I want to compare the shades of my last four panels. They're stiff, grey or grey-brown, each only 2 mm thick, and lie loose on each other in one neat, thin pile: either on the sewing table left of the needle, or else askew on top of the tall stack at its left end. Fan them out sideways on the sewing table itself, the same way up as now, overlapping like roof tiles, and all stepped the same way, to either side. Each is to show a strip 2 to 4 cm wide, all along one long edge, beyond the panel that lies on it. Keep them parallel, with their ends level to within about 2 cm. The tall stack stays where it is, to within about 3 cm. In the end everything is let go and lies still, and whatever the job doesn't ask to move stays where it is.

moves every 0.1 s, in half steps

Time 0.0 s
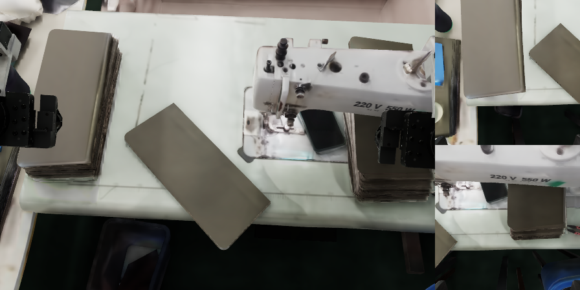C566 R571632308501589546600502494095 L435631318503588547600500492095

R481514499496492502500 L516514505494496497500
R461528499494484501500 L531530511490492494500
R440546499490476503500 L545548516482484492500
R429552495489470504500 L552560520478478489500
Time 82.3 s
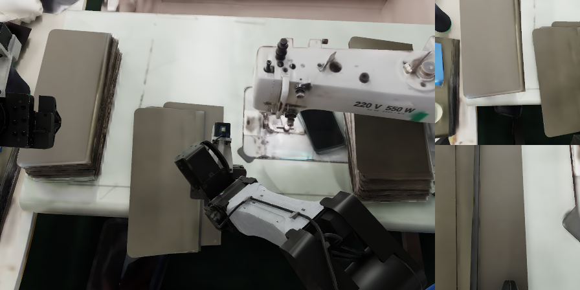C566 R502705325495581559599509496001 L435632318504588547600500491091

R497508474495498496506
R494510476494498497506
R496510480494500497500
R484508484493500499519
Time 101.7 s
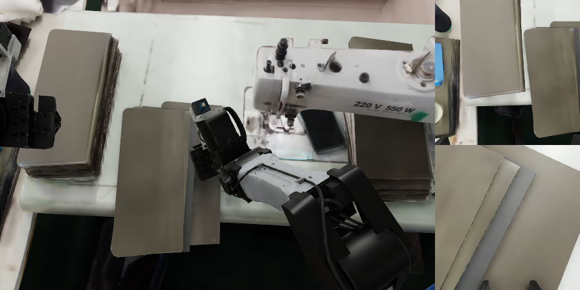C566 R497705338470580551590506543030 L435631318504588547600500491091

R517516486490498499494
R515516485489500497500
R514516483489500497500
R513516482491500496500
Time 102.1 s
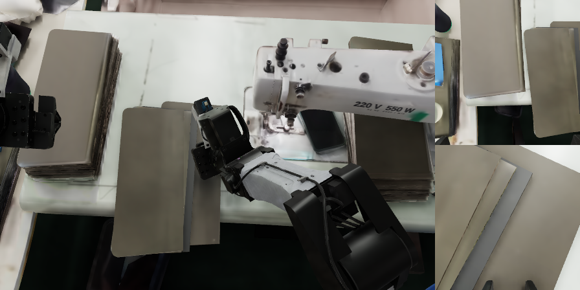C566 R497705338469580551590507543026 L435631318504588547600500491091

R512516484491500496500
R513516482491500496500
R513516482491500496500
R513516482491500496500
R513516482491500496500
R513516482491500496500
R513516482489500497500
R513516482489500497500
R513516482491500496500
R513516482491500496500
R513516482490500494500
R511510487490500494500
R509504491490500494500
R507494496491500496500
R504486500491500496500
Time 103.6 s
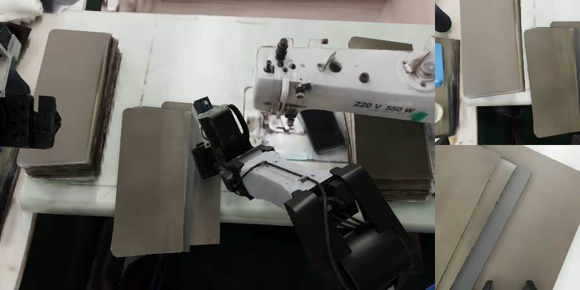C566 R498705338470581550590507543026 L435631318504588547600500491091

R505478497494500497500
R502466499
R501454502
R499442503
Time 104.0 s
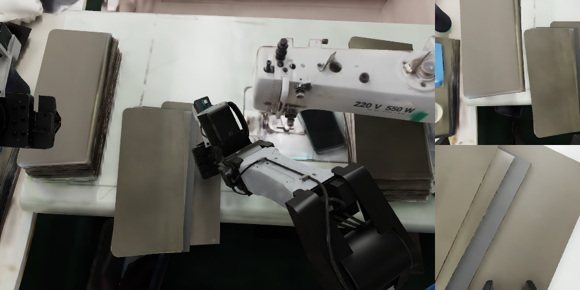C566 R498705337472584546590507542026 L435631318504588547600500491091

R494440506503494501516
R486438508507488501516
R477442512512482500535
R472446515514478501526
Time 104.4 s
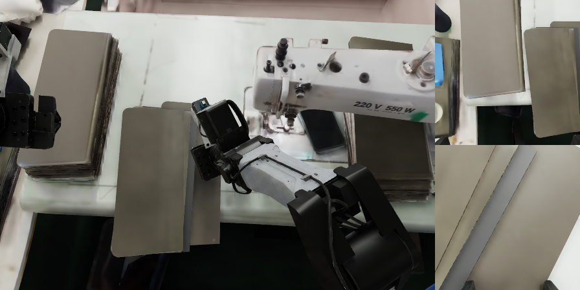C566 R499705335474587542589505546059 L435631318504588547600500491091

R468448517515478503514
R472450520516482505500
R472456520515486506508
R474462519515486506508
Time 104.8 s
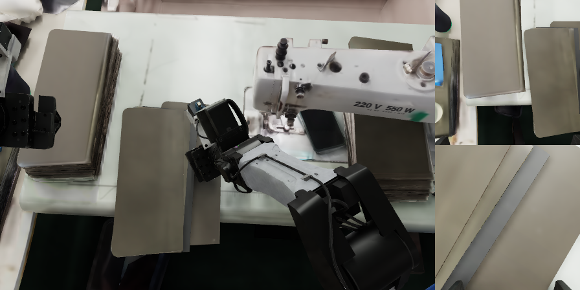C566 R498704335472587541586503552072 L435631318504588547600500491091

R474466519515488506505
R474466519515490506500
R475466521513492507500
R477466520513494507500
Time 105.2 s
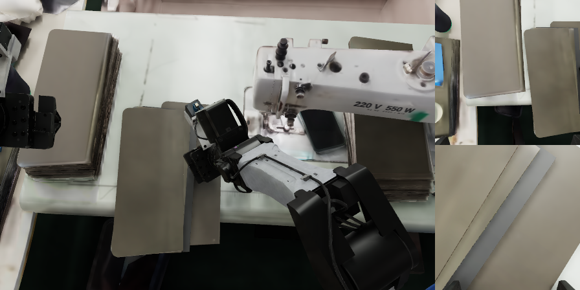C566 R497704335471587541584502554074 L435631318504588547600500491091

R477466520513496507500
R477464520514496508500
R479464520512496509500
R481466519511496508500
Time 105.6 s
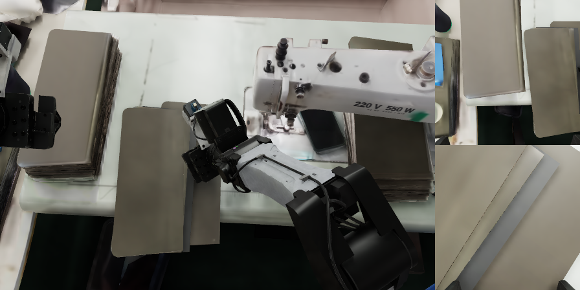C566 R496704335470586542583502555074 L435631318504588547600500491091

R486470517510498506500
R489474513507498505500
R495480507
R497484504
